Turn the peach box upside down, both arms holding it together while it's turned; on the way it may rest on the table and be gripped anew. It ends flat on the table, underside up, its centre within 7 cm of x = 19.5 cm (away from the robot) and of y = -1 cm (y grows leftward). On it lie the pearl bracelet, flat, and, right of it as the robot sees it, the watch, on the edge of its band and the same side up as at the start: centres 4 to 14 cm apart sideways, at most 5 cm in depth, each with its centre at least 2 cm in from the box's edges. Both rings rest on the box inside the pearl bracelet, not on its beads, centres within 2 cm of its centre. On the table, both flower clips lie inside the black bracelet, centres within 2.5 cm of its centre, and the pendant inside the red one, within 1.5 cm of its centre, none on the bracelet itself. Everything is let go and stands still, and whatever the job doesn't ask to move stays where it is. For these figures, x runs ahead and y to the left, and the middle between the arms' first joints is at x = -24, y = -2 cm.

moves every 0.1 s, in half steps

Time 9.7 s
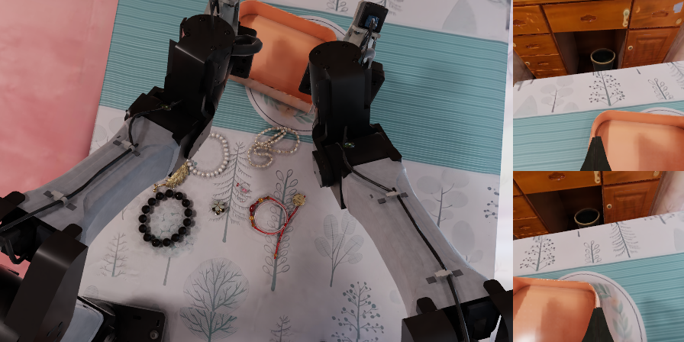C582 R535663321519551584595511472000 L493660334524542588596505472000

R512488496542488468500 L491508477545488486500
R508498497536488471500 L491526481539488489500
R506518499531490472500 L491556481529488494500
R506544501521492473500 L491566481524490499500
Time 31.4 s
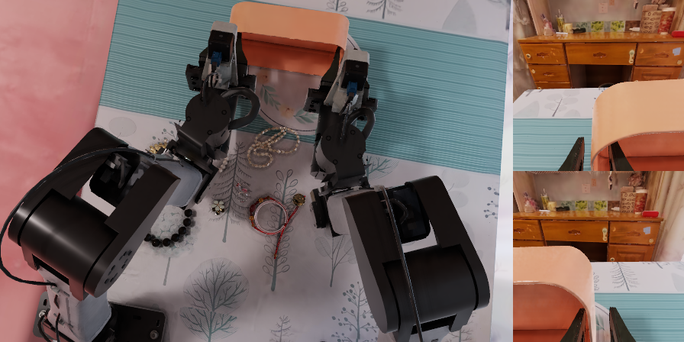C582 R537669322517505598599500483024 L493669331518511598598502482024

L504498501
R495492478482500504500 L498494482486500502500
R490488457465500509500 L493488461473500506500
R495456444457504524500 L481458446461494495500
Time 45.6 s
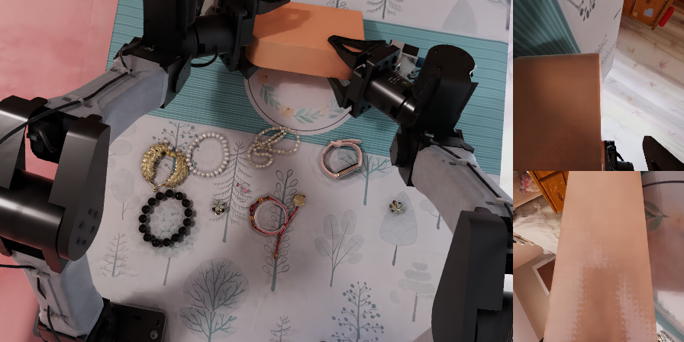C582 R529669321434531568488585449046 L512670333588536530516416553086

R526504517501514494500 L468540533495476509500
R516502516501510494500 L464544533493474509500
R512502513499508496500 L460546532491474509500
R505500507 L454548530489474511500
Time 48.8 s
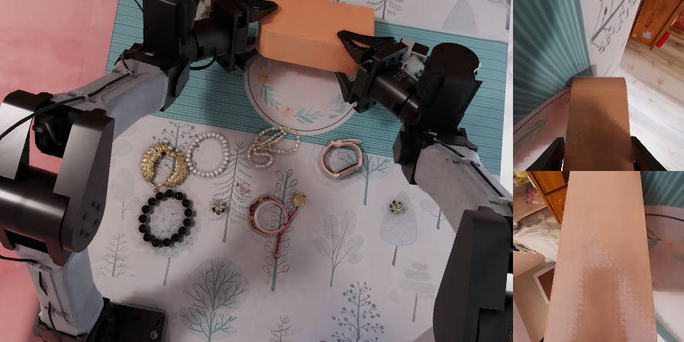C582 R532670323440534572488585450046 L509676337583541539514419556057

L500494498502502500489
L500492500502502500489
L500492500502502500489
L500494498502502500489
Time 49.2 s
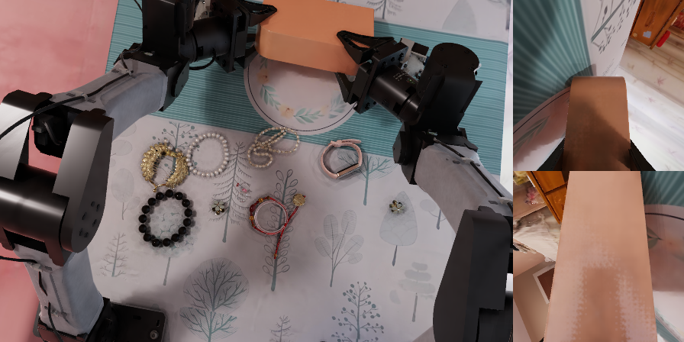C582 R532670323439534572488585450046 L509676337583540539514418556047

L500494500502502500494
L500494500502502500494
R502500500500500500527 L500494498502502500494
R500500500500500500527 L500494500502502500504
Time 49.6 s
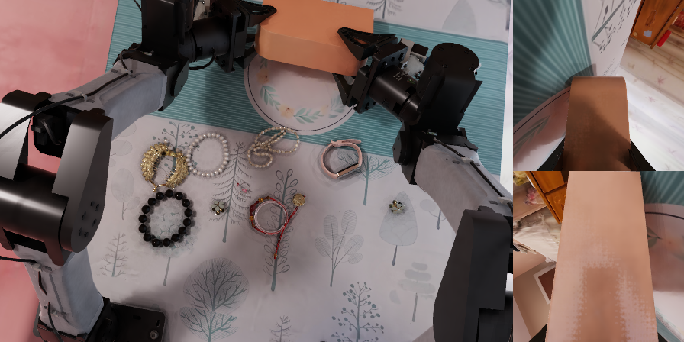C582 R532670323439534572487585449065 L508676336583540538514419556047

R500500500502500500514 L502494500
L502494502
L502494502
L502494502
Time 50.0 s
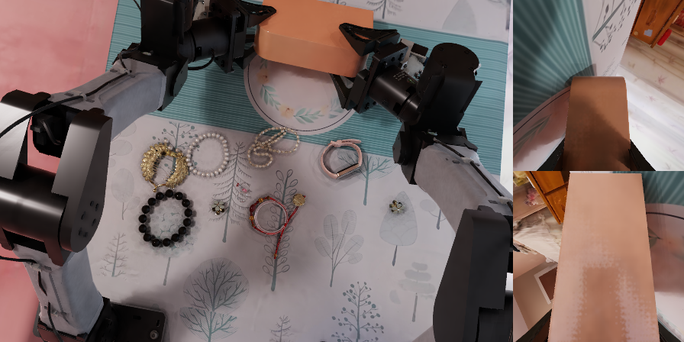C582 R532670323439533572486585449072 L508676336583540538514418556047

R504502501 L502494502
R508504503 L502496502
R517508506498498498500 L502494502
R525508509 L500496502
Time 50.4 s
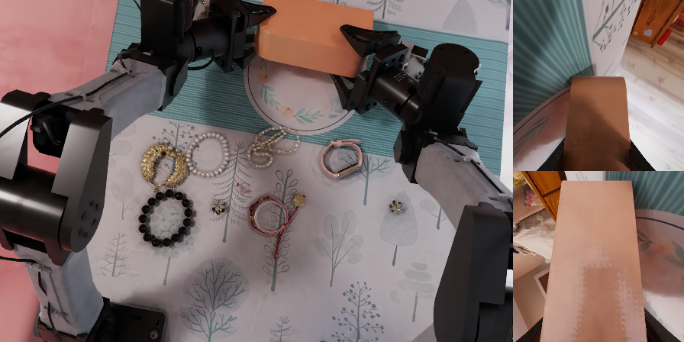C582 R533672323439535571486584447072 L508676336583540538514418556047

R532504514500498498500 L499494504
R533504518 L501496504
R530504516502496500500 L500496502
R528504514 L501496504
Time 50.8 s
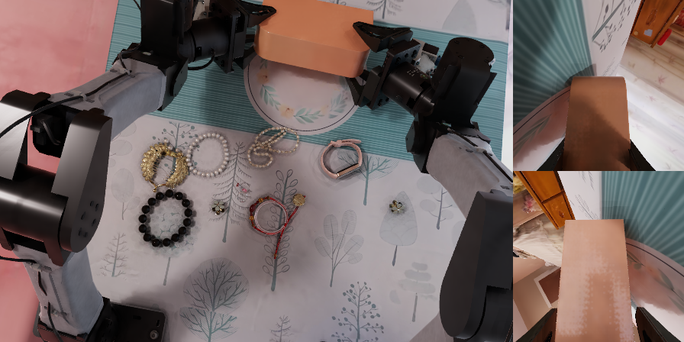C582 R538674325440536571485583446072 L508676336583540538514418556047

R524502511502494500500 L499496504
R520498512502494498500 L499496504
R513494508504494497500 L500496502
R509492507506496497500 L500496502
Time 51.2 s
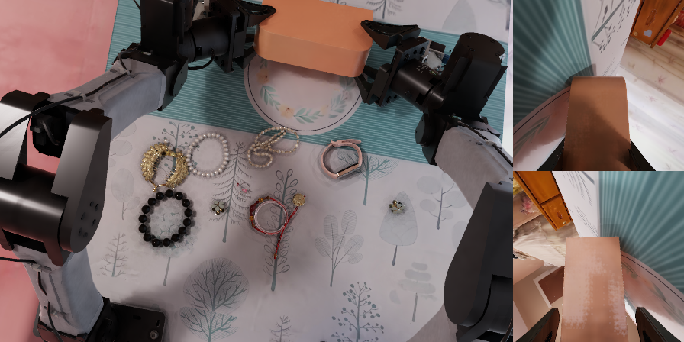C582 R542675326438536570485582445072 L508675336583540538514418556047

R505494505
R504494503
R505494505
R505492505
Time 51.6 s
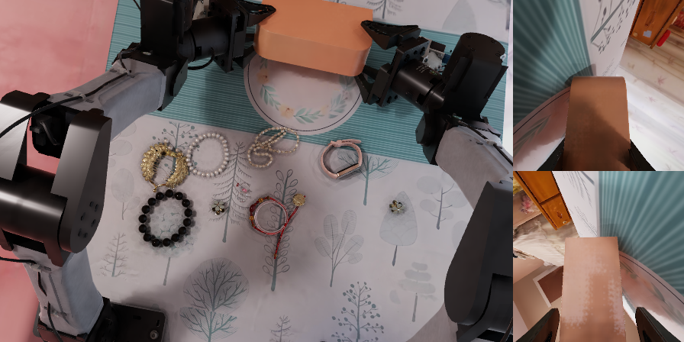C582 R542675327438536570486582445072 L508675336583541538514418556047

R505492505
R503494504
hold
hold
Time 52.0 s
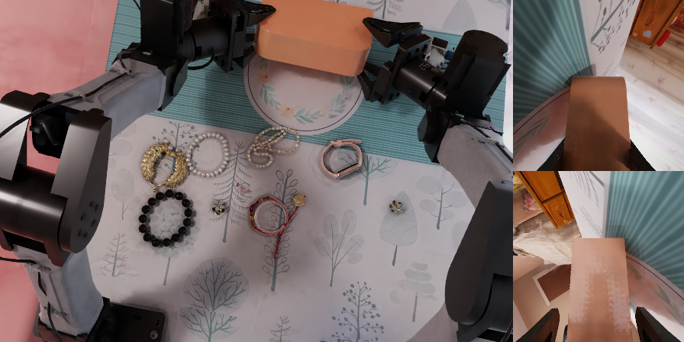C582 R542674327438536570487583446072 L508675336583541538514418556047

hold
hold
R500500500498500500495
R500500500498500500495
R500500500500500500490
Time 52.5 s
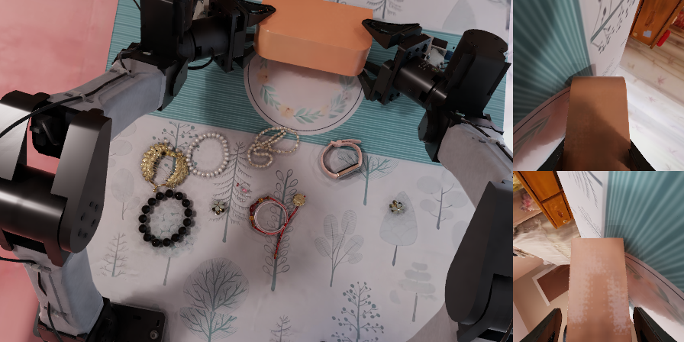C582 R542674327438536569487583445066 L508675336583541538514418556047

R500498500500500500490
R500500500500500500490
R500500500500500500490
R500500500500500500490
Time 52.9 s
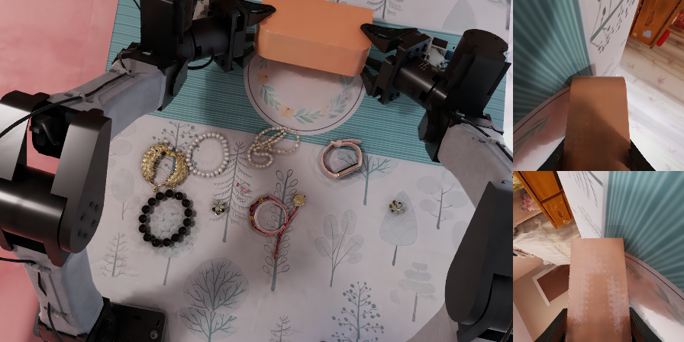C582 R542674327438536569487583445050 L508675336583540538514418556047

R500500500500500500490
R500500500500500500490
R500500500500500500495
R500500500500500500495
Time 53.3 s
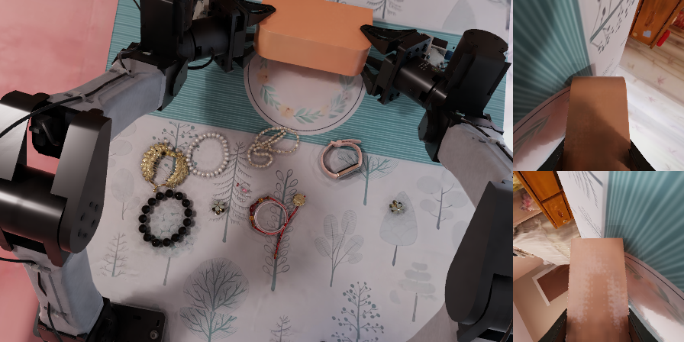C582 R542674327438536569487583445048 L508675336583540538514418556047

R500492500502500500495 L500492500502500500500
R500484500502502500505 L500484500506500497500
R496474497506502499500 L496474499508500497500
R491464493508502499500 L491464495510500497500
R482460486512502498500 L484460488516502496500
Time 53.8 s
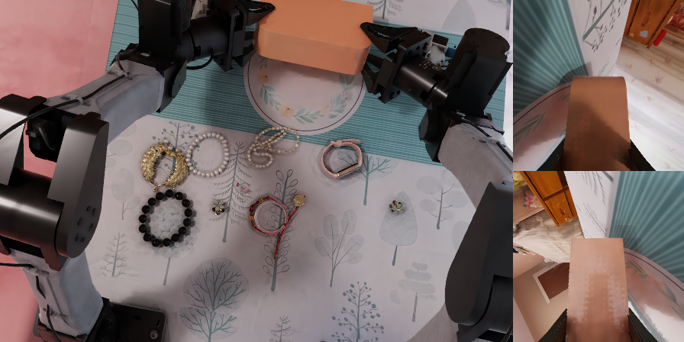C582 R542672328437533570488585449048 L508672336583539541513416553047

R475462481516504496500 L478462483517502494500
R468478474520504495500 L469480478523502493500
R462494471522504495500 L464496474525504493500
R461510467525504493500 L462514473529504492500
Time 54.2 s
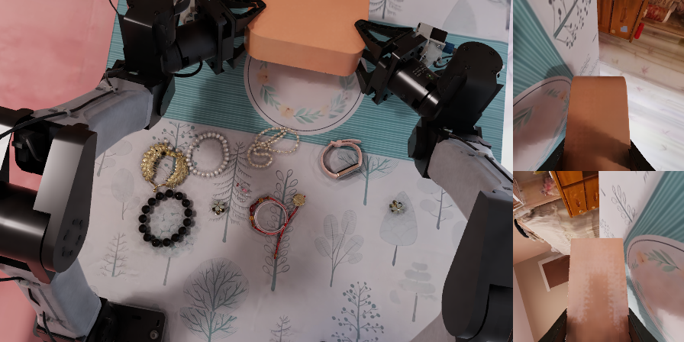C582 R539667326437524574491592462048 L504667335584529546510409539047

R461520467529506492500 L464522473533504492500
R466536472530504486514 L471538476536504497514
R471564476524502481500 L474566475533504504500
R473580479515502464508 L485590476527504525509
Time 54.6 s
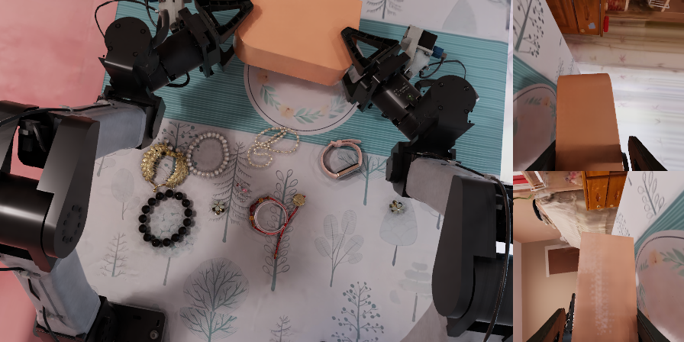C582 R534667324438509578498599486060 L500662333585508551503400509059

R474560487517502447500 L491602477526502543500
R477536495513502434508 L498586484526502559508
R480528499504502427508 L505574489524502572508
R484500504509500430510 L505546495527500567510
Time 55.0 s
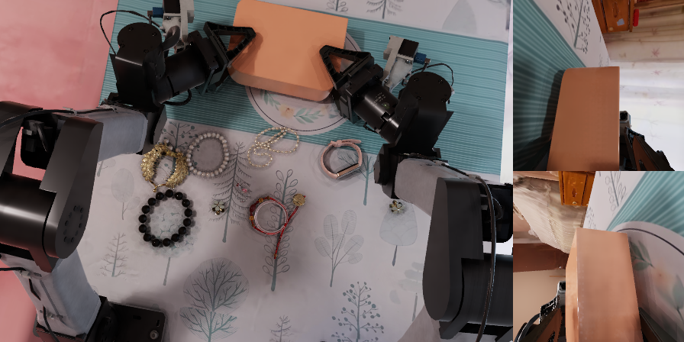C582 R530680321440528575523596483067 L498677329582528549528404508067

R489488511516500435507 L511512505538504557507
R496492513514502452505 L506504513532502542505
R502496512509506464500 L502512516522500531500
R513496506507508477500 L494508517517500520500
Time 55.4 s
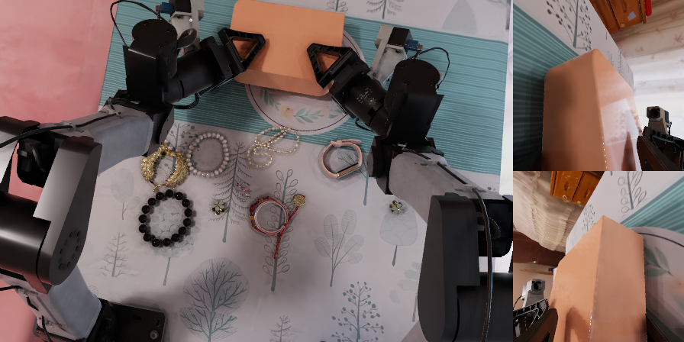C582 R527679322445538574546588489075 L500678328576540551549413495075

R520496501504508485500 L486504516512498513500
R534496497503508490500 L474502518509498509500
R546496494501508492500 L466502519507498507500
R559496492501510492500 L452502520505498505500
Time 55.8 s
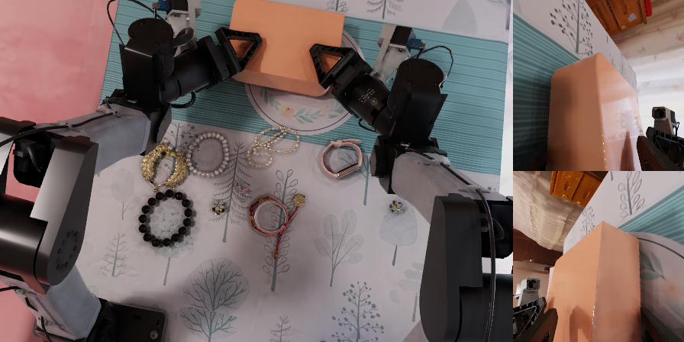C582 R530679322446539575549587491075 L497678329575541553551415493075

R565494489499510494500 L446502517
R563470473486516488500 L444478505504512518500
R561446458474522483500 L447456493508524531500
R548432421458538469495 L453436468521542552495
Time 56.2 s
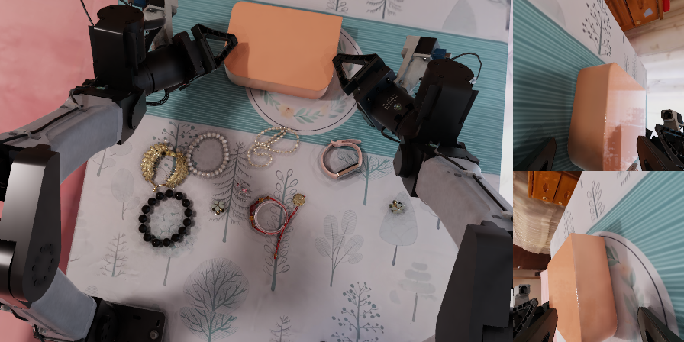C582 R539679315453555569551581470074 L487677326572553546560420498074

R537418398450548456495 L461434447531556566495
R523426384444554445490 L466450428537568578490
R515446383444558441490 L464468428542572585490
R513484389444562441490 L468498426540572589490
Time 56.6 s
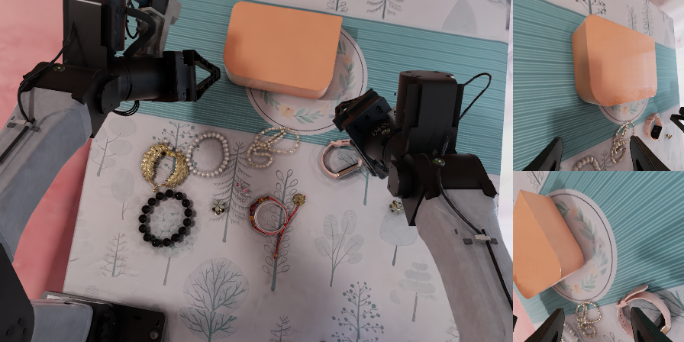C582 R537672293476585548558552437063 L481668313563572530578441477063

R513508389444566443490 L473522419537574594490
R516508421463558452490 L475542421530568591490
R518504451479550460490 L471556419524562590490
R521502479492536473490 L466564430514546575490
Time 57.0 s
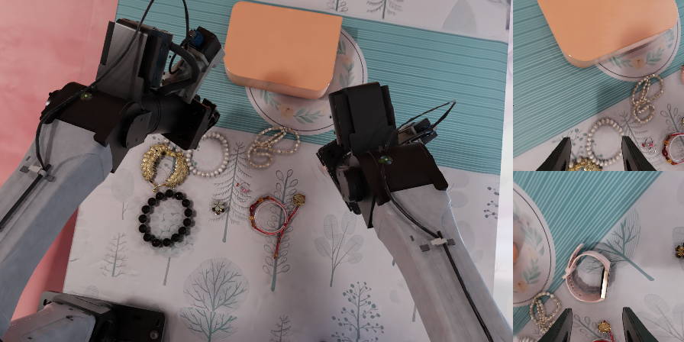C582 R536674275507598519548513414046 L482670297536590525578485439046

R520498495502524482490 L464562442508534561490
R517492504506514487490 L464546471504518542490
R512492502505510489491 L469534482500510528490
R508492503505508491495 L476528489496504519491
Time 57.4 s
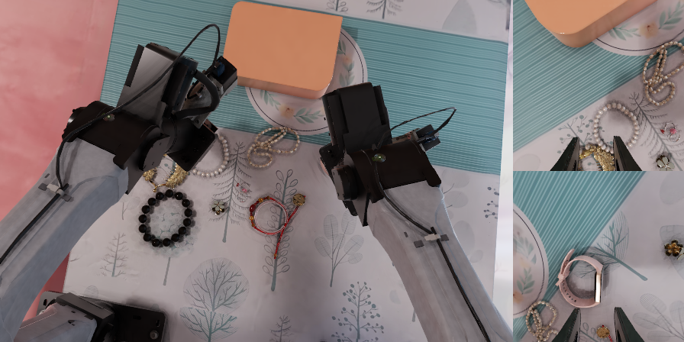C582 R537675275511598518544512411033 L479673293524593526573501431032

R508492503505506491500 L482526486494504515495
R506494501503504492500 L484526484494504513500
R504496499501502496500 L486526484493504511500
R502496500 L488524487493504509500
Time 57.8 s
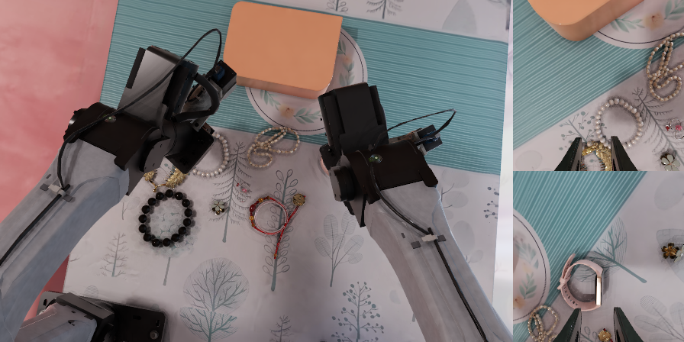C582 R538674276515597519542512410032 L478674292521594525572503430028

L493518491495502507500
L497514494
L499512496
L500510498
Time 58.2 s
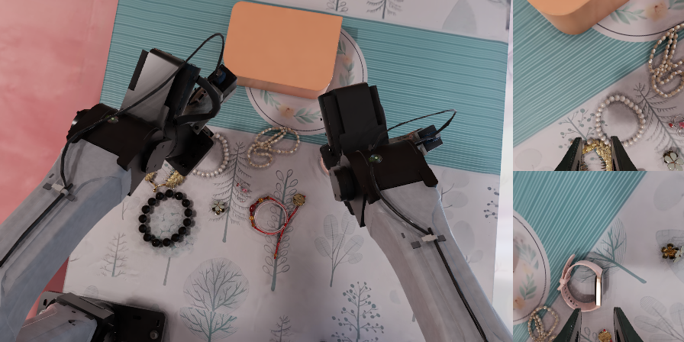C582 R538674276515597519542511410032 L477675291519595524571504430028

L500506498
hold
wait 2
R498518502496498499500 L500518500496500503500
R497536506492498499500 L500536502490500503500
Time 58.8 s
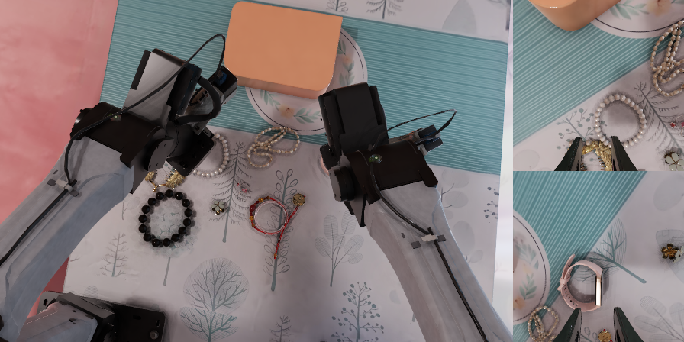C582 R538674276516597519542511410032 L477678291518596522571503430028

R498556502486498498500 L502550502489500506500
R498572502483500496500 L503552504491500505500
R498568500483500496500 L503538508494500503500
R500562498485500496500 L503530506496500503500
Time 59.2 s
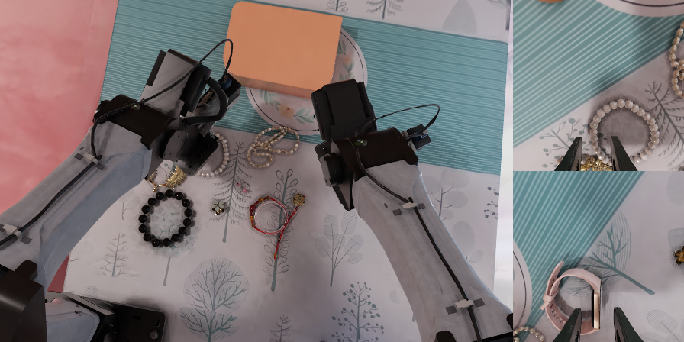C582 R538683276517598511542503409032 L477686290514598514571500429028

R500538498492498499500 L503520506498500500500
R498518500 L503516508
R500510498 L503512508
R500510498 L501510506500500500500
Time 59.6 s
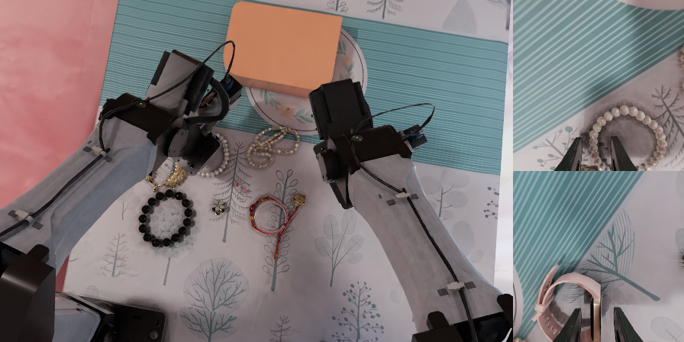C582 R538685276518598510542502409032 L477688290514598513571500429028

R500510498 L501506504
R498510498 L501506506
R498510498 L501506506
R500510498 L501506506
R500510498 L501506506
R500508498 L501506506
R499506496 L501506506
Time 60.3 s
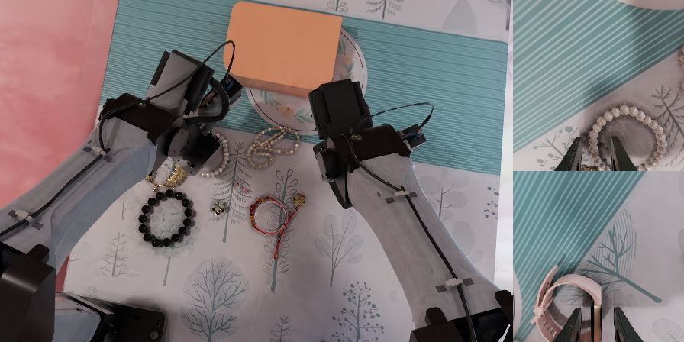C582 R538686276518598510542501409032 L477688290514598513571500429028

R499504496 L501506506
R500504498 L501506506
R500504498 L501506506
R499502496 L501506506
L501506506
L501506506
L501506506
L501506506
L501506506
L501506506
R500500498500500500494 L501506506500500500494
R500500498500500500494 L501506506500500500494
R500500498500500500489 L501506504500500500489
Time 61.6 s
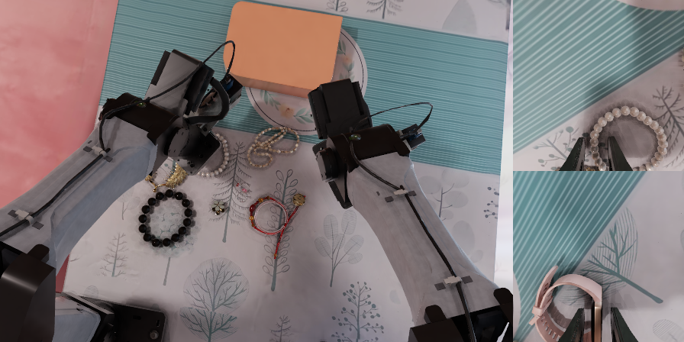C582 R538686276517598509542501409024 L477688291513598514571500429020

R500500498500500500489 L501506504500500500489
R500500498500500500489 L500506502500500500490
R500500498500500500491 L500506500498500500493
R500500498500500500493 L498506498498500500495
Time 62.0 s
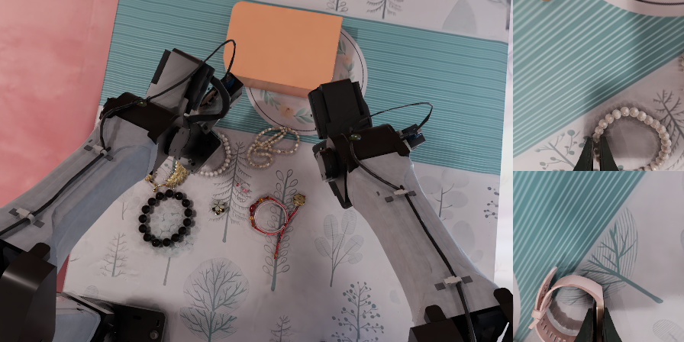C582 R538686276517598509542501409009 L477688291514598514571500429007

R500500498500500500495 L498506498498500500495
R500500498500500500495 L498506498498500500495
R502500498500500498495 L497506496498500500495
R500500498500500498504 L499506496498500500504
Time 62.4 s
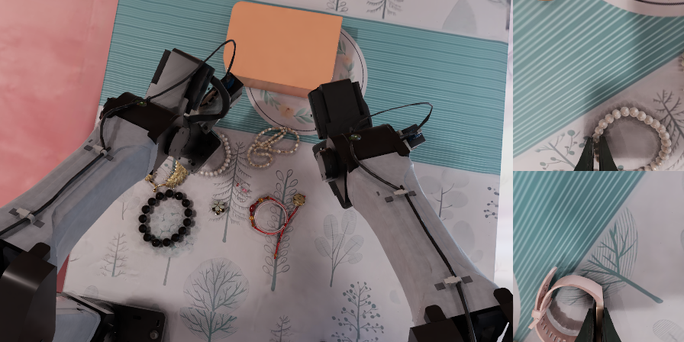C582 R538686276517598509542501409008 L477688291514598514570501429007

L499506496
L497506496
L498506498
L498506498
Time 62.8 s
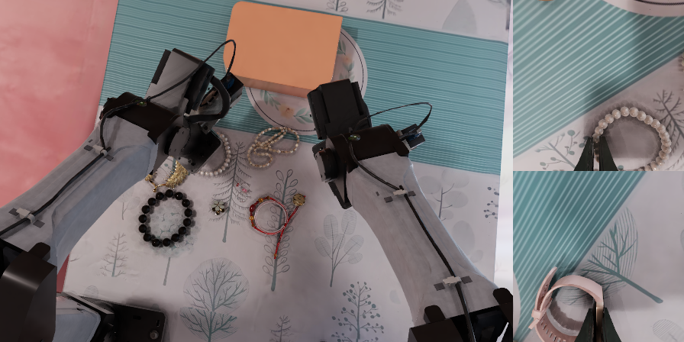C582 R538686276518598510543501410008 L477688291514598514570501429007

R500484502504500501500 L502488500502500500500
R501468504508502503500 L506472503506500497500
R501450504512502502500 L507456505509500495500
R499436510517502504500 L509438507513498492500
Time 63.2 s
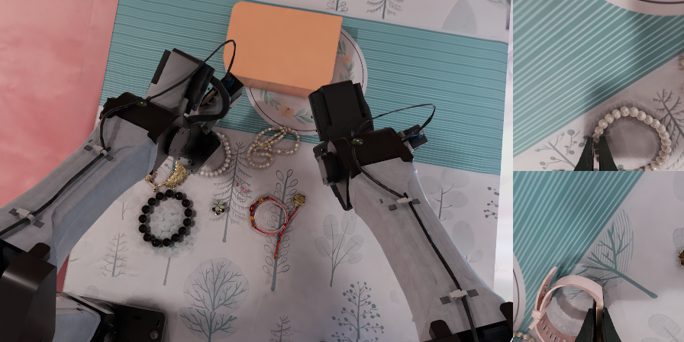C582 R538684276517598511543503410008 L477688291514598514570500429007

R494426531515494504500 L515412520513498492500
R489422552510486503500 L523392537515496492500
R477414600510472501500 L543388583517492492500
R468414635510460501500 L557392613519488489500
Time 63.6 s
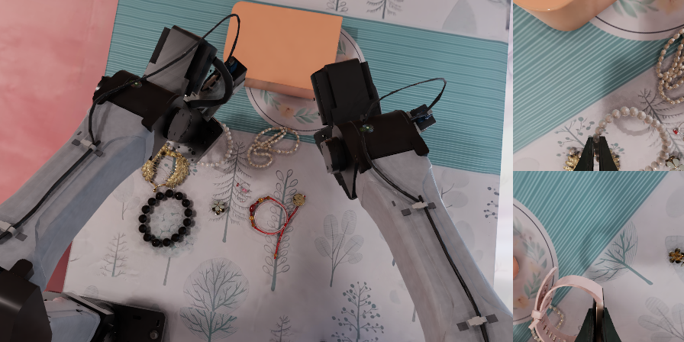C582 R537673279517598514547505412008 L479679294513598514570500429007

R462444650506450499500 L566420630513484492500
R462466652502444498500 L563446627507480495500
R462478642502444498500 L563458627505480495500
R465484632502446500500 L561460625507480495500
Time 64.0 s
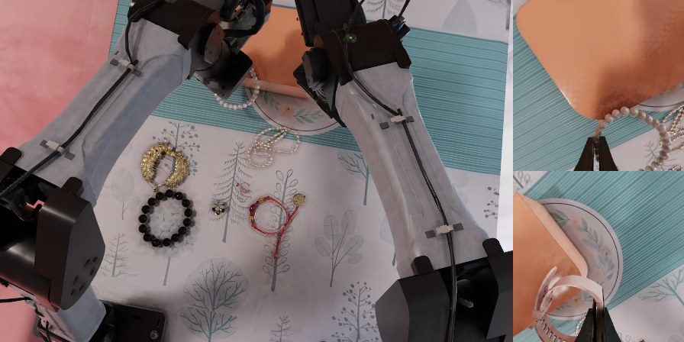C582 R530667305513597519569505428008 L490673317513598516575501434007

R475484602504458499500 L552460606509482493500
R482486579504466501500 L544460585509484493500
R490488548504480501500 L527476549505488495500
R496490531504488501500 L516490528504490497500
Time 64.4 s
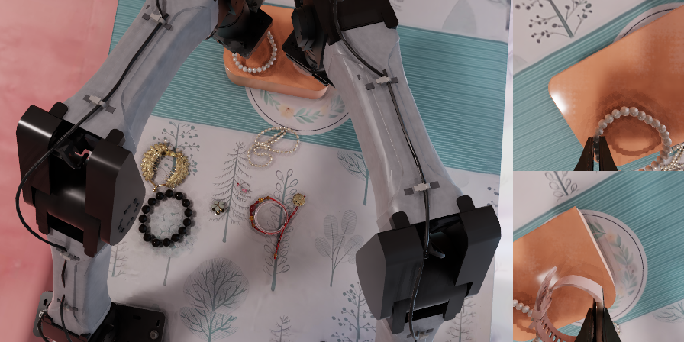C582 R527666315511597521580504440008 L496673329513598517579500438007

R501492520503494504500 L508504511500492500500
R501492520 L507508509500494500500
R500494518 L507506509500496500500
R502494518 L507506507
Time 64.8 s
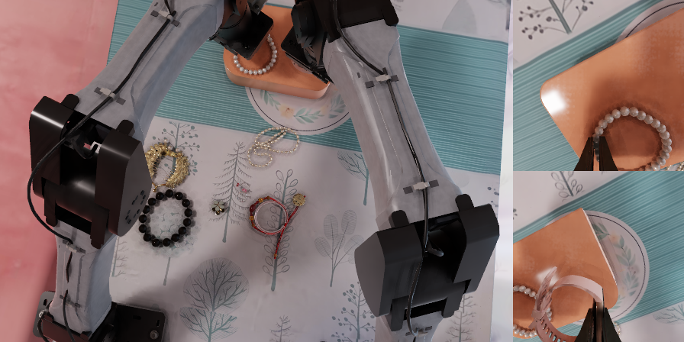C582 R527665316510597521581504441008 L496677330512598515579500439007

R502496514 L507512505498496500500
R501498510 L506518503
R505500505 L504518503
R504500501 L504518501
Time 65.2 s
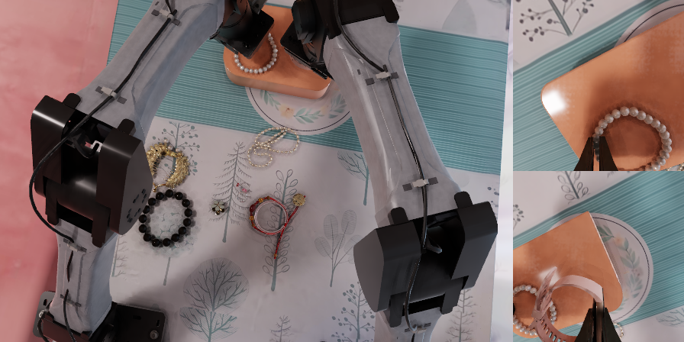C582 R526665317509597522581506442008 L496677330512598515579500439007

L504508501
L504498501500496500500
L504498501500496500514
L504498501500496500514
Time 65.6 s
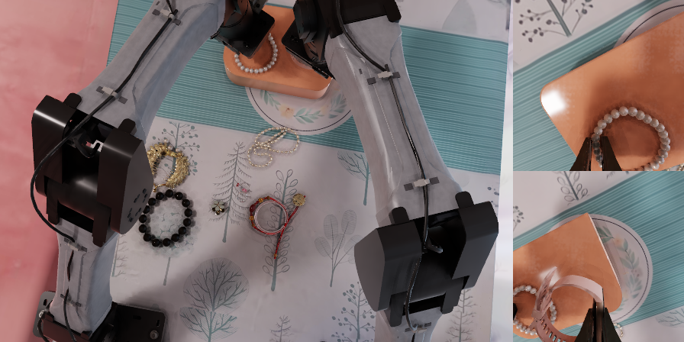C582 R527665317509597522581506442008 L497677330512598515579500439015

L502498502500496500509
hold
L501472506506494497500
L501446506509494495500
L501428506513494492500
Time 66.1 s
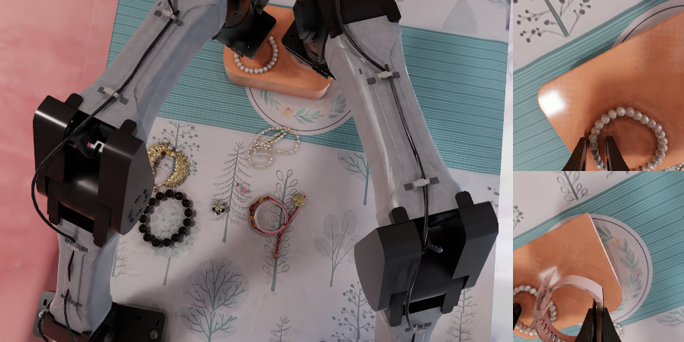C582 R527665317509597522581506442008 L497677330512598515579500439019

L501410508517496492500
L501396508521496489500
L503382510524496487500
L498386482522488487500
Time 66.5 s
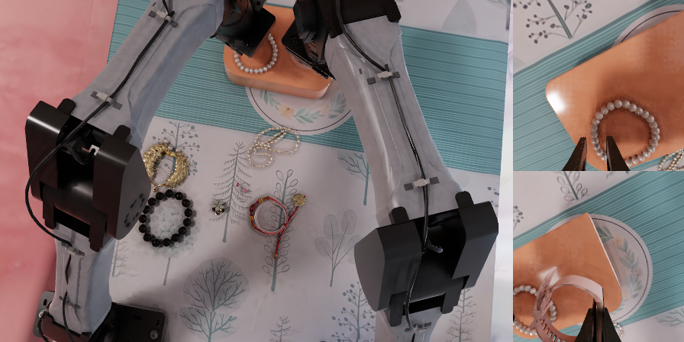C582 R527665317509597522581506442008 L497674330512598516579500439019

L491402451519482487500
L485436405513472488506
L484464379508464487506
L480484361504458487506
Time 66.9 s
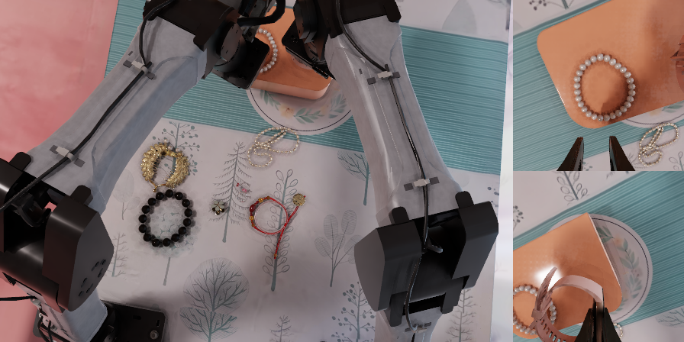C582 R527665317509597522581506442008 L494669314514597522586499449026

L475490360504454487500
L474492362506452485506
L474494364506450485500
L472496367506448485505
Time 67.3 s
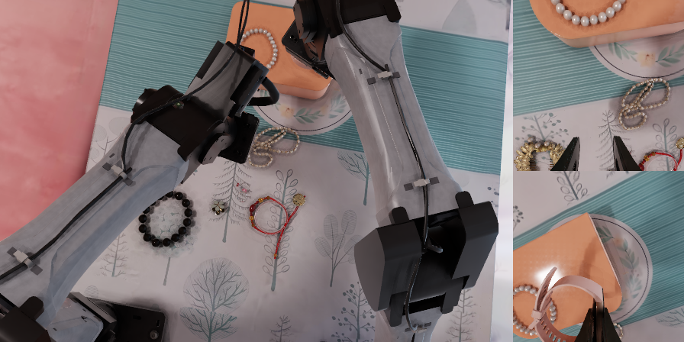C582 R527665317509597522581506442008 L490673289512597523594496466033

L473500370506448485500
L475502384506450485505
L478502396506450485500
L484498427506458487500
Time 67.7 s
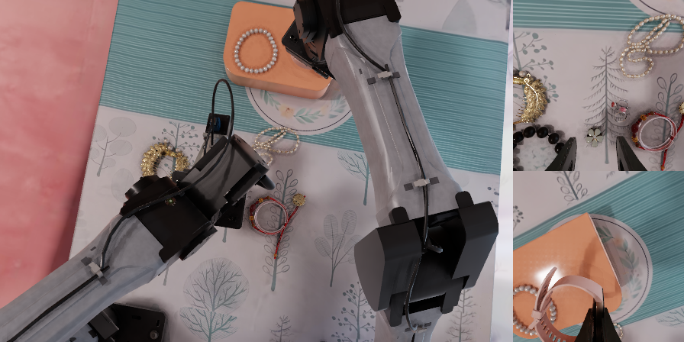C582 R527665317509597522581506442008 L487677269510597524598494482038

L487494451508464487500
L489488479509474489500
L493486493507482491500
L496482503507488493500
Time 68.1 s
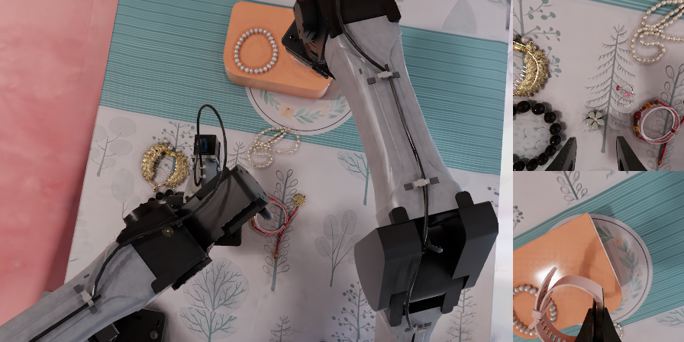C582 R527665317509597522581506442008 L485678263510596525599492495038

L498484502507492493500
L498484502507494493500
L498484502507496495500
L500486502505498495500
